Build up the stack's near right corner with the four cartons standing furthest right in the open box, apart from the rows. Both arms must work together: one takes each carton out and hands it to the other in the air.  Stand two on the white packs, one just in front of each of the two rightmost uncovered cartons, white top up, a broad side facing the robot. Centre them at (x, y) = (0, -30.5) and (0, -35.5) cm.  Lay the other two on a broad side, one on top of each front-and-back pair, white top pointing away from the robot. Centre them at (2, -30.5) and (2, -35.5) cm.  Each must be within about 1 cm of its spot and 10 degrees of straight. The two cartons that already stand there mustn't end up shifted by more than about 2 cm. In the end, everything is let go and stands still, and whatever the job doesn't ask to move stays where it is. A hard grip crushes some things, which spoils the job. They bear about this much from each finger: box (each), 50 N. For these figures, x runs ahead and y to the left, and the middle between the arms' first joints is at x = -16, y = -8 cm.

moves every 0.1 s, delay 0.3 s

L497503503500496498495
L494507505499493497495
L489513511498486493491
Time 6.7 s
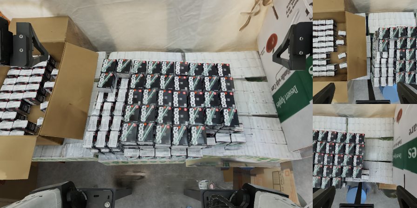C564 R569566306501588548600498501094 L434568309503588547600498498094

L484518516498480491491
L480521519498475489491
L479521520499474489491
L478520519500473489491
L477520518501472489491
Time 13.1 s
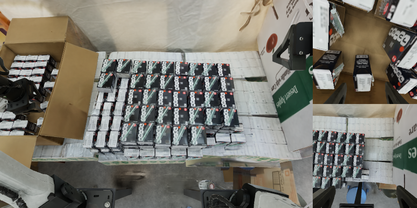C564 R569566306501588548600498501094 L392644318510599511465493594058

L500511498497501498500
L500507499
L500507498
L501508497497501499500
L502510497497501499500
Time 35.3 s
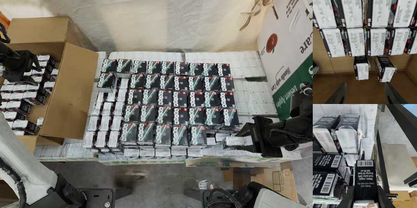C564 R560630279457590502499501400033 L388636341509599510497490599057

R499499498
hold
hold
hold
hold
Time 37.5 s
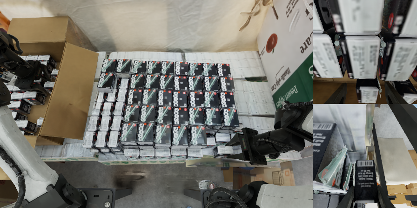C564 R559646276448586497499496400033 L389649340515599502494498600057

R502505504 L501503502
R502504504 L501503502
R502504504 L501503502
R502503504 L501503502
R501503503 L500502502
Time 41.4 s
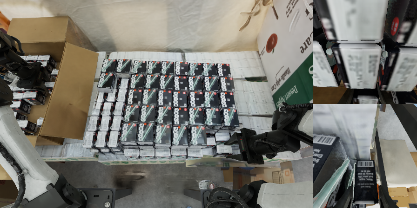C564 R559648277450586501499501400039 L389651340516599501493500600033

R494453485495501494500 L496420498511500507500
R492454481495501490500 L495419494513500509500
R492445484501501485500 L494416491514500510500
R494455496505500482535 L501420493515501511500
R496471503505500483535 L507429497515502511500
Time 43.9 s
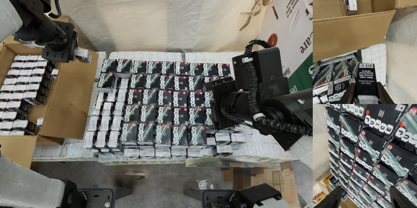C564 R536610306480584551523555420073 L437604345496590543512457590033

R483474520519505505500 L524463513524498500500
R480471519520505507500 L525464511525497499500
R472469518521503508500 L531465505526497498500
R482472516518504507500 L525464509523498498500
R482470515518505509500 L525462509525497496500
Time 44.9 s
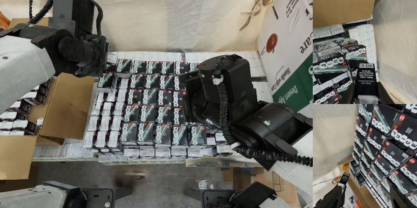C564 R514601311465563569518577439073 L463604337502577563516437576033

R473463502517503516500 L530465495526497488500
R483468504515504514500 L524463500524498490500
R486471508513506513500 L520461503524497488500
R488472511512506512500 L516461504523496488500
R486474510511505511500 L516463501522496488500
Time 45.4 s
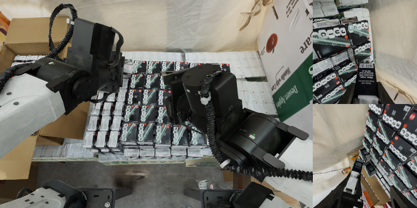C564 R504596309456551574510584447073 L475604329511569571514428568033

R487478510509505509500 L518462501521497488500
R489481510508505508500 L514462505520496488500
R493481509508506507500 L508462509518496490500
R495481512507506506500 L505462510517496491500
R496483514507506505500 L504462511517496491500
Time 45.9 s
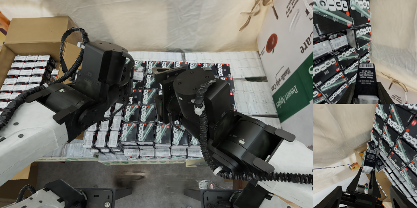C564 R498593310453545576504587451073 L481604325516562577509421561033

R496484516506506504500 L504463509516496492500
R495482517506506504500 L505464508516496492500
R495479517507506505500 L505464508515496492500
R495475518508506505500 L504465508515497492500
R497474516508506506500 L503464510515496492500
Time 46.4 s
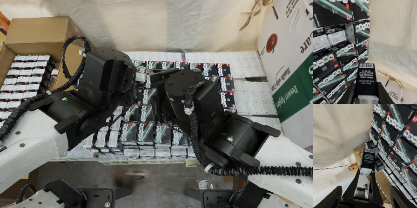C564 R497596311454546576504586450073 L482604324518558579507419558033

R498473514508506506500 L502464511514496492500
R499473513508506506500 L502464511514496493500
R499473512508505506500 L502464511514497493500
R499473512508505506500 L502464511514497493500
R499474512508505506500 L502468510513497494500
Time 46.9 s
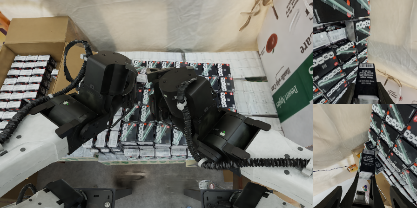C564 R496597313455547576504586449073 L483604324518557580505418558033

R500477511507505505500 L503475508510498495500
R500485507505503503500 L503484506506499497500
R501493504503502502500 L502490504503500498500
L501494503
L501496502
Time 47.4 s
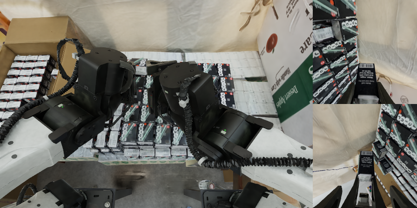C564 R495590315456540580498589455073 L483597326518548586500413549033

R500503499 L501496502
R500504499 L501497501
R500504499 L501497501
R500504499 L501497501
R500504498 L501498501
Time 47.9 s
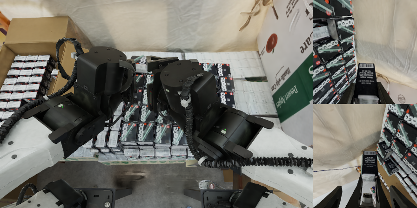C564 R495589316456538582497590457073 L483596326519547586499412548033

R500503498
R500503499
R500503499 L501501499
R500503499 L501501499
R500503499 L501501499
R500503499 L501502499
R500503499 L501502499
R500503499 L501502499
R500503499 L500502499
R500503499
R499505504498500498500
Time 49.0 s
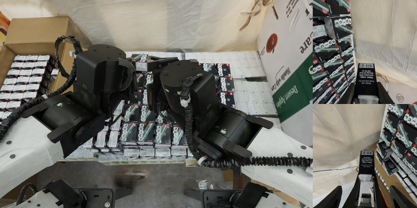C564 R495589316456538582497590457073 L483595326519546587499412547033

R497508509497501497500
R495509514497501496500
R494502515498501497500
R495493517499501499500
R496489515
R496491513500500500500
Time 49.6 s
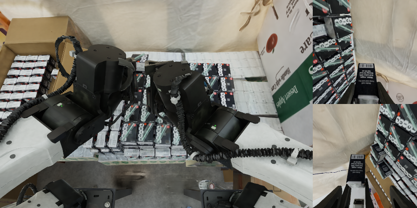C564 R494596318459544580501588452073 L484595326520546587499412547033

R497493509
R496492509500500499500
R495491510
R495492511
R497493509500500499500
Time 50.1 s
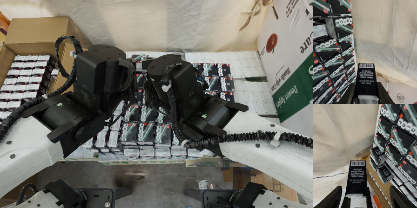C564 R493597322461546580501587451073 L484595326520546586499412547033

R498491507
R498488507
R499488506
R499491505
R499491505
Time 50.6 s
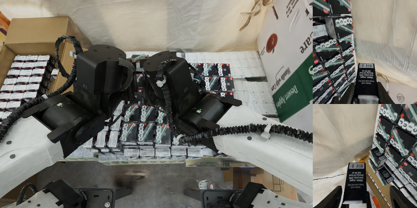C564 R492597323461547579502587450073 L484595326520546586499412547033

R499492503
R500496501
hold
hold
hold
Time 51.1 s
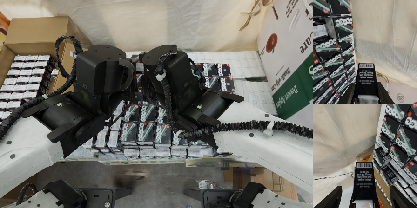C564 R492595325461546580501587451073 L484595326520546586499412547033

hold
hold
R500499500500500501495
R500499500500500501495
R500499500500500501491
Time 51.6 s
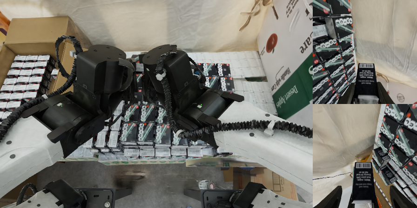C564 R492595324461547579503587450073 L484595326520546586499412547033

R500499500501500500491
R500498500501500500491
R500499500501500500491
R500499500501500500491
R500499500500500501491
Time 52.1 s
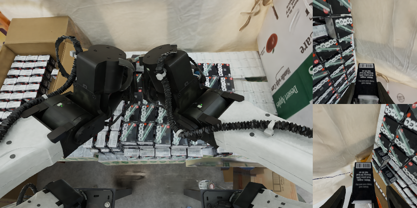C564 R492595324461547579503587450060 L484595326520546586499412547033

R500499500500500501491
R500499500500500501491
R500499500500500501491
R500499500500500500491
R500499500500500500491
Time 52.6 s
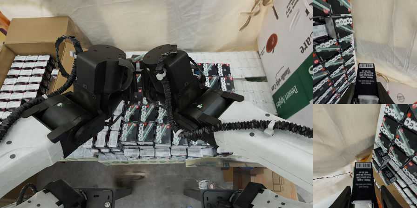C564 R492595324461547579503587450043 L484595326520546586499412547033

R500499500500500500491
R500499500500500500491
R500499500500500500495
R500499500500500500495
R500499500500500500495 L500498501501499499526
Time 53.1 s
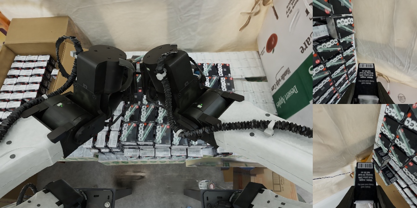C564 R492595325461546579503587450033 L484595326520547586500412548033

R500499500500500500505 L500498501501499499525
L500499501501499500515
R499498501
R499498501 L499502500
R499498501 L498502500
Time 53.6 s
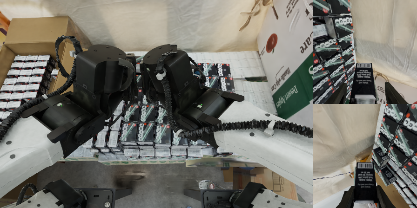C564 R492595324461547579503586450033 L484595326520546587499412547058

R505498502 L493500497
R511499503 L488499493
R525497505500501498500 L480497493498499502500
R536495504499502496500 L472501494495499504500
R533497500498501495500 L475509496493500506500
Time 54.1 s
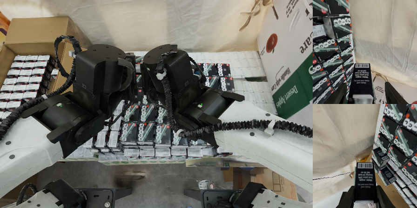C564 R493595325461547579503586450033 L483593326520544588498411545058

R534498497496501492500 L480513504489502508500
R535500495493501490500 L485513511487503510500
R540498496492502488500 L483510519485503511500
R544491495492502488500 L481511523484503511500
R544489492492502489500 L479516522483504511500
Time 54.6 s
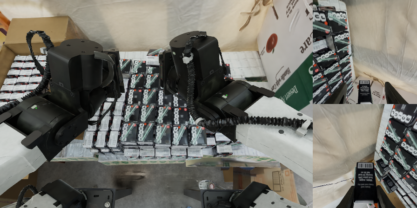C564 R507594328468551580504585447033 L473590328513547588499412547058

R544493489491502489500 L477519521482504511500
R543498484489501489500 L476520520481504510500
R543501481488501489500 L475521519480504508500
R543501479487501490500 L474521517480504507500
R541502475487501491500 L472523514480505506500
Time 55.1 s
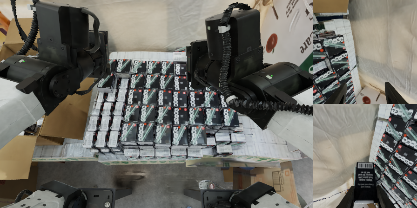C564 R525590328481562576510579439033 L462591340503559581507419558058

R539503472487500492500 L472525512480505504500
R538506469486500492500 L471526510480505503500
R536507466486500493500 L471527508481505502500
R534509464485500494500 L471528506481505501500
R532510462485500495500 L470528505481505500500
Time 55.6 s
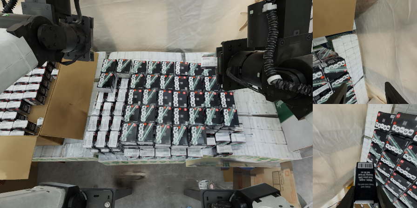C564 R543590322492573567513568428033 L448594350497571571511430570058

R529511459485500497500 L469528504481504499500
R526513457485500498500 L469529502482504497500
R523514455485500499500 L470530499482504496500
R519518453484500500500 L470531497482504495500
R516522451483500501500 L470531495482504495500
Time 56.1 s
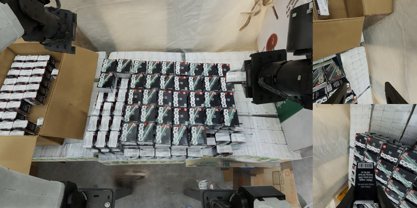C564 R558592311500583556512555417033 L433598356493579560512441580058

R513527449483500502500 L470531494482504494500
R508532446482500504500 L471532491483504493500
R504536444482500505500 L471533489483504491500
R500536444482500506500 L471534487483504490500
R498539449482500508500 L471534486484504489500
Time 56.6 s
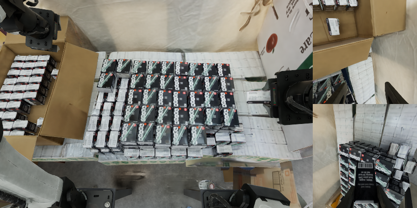C564 R568596297504589545507545411033 L417604358493586550510451586058

R496541453481499510500 L471536484484504489500
R494540460482499511500 L477535482485504488500
R493544469481497513500 L483541484485504488500
R493547478480496514500 L489546485484504487500
R493542484482496513500 L497543487486503488500
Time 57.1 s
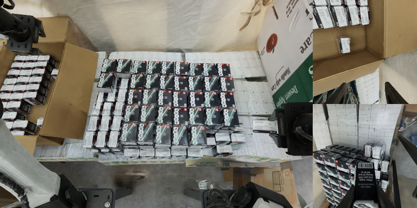C564 R572607282501595531499531405033 L400611357497591541507460591058

R494540488484497513500 L503544488486503488500
R496534491487497511500 L507541488487503488500
R496530491489498510500 L508538491489502489500
R494528491489498510500 L508536490489502489500
R492525489490498509500 L508533489490501490500
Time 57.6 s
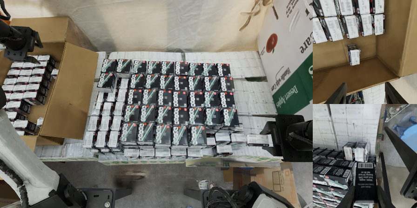C564 R574619278489598514498513401033 L394622357502595532507468595058

R490519488491499508500 L507526489491501491500
R490517487491499507500 L508524489491501491500
R490517486491500508500 L507523489492501491500
R489518485490500508500 L507525489491501491500
R489518484490500509500 L508528488491501491500
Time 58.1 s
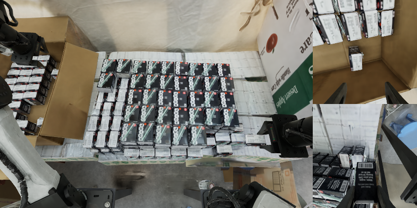C564 R576625280485599509499509400033 L394628358504596528507471596058

R488518484490500509500 L508528488490501490500
R488516484490500508500 L508526487491501491500
R487513483491499508500 L508523487491501491500
R486510483492499507500 L509520485492500491500
R486509482492500507500 L509519486492500491500
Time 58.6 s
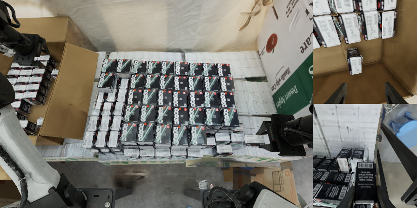C564 R577629281483598505499505400033 L394631359505596527507473596058

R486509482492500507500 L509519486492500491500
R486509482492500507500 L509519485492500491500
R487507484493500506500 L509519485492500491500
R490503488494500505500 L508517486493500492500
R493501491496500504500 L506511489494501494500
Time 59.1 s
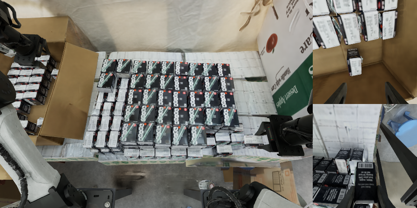C564 R576631279481598503500503400033 L394632359506596527507473596058

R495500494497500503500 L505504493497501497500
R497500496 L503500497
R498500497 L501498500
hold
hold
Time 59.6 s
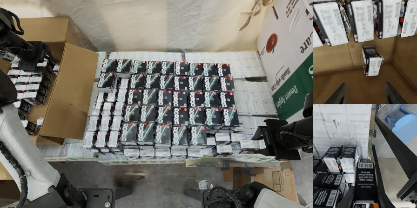C564 R573631277477597499500499400033 L396636355513597520505479598058

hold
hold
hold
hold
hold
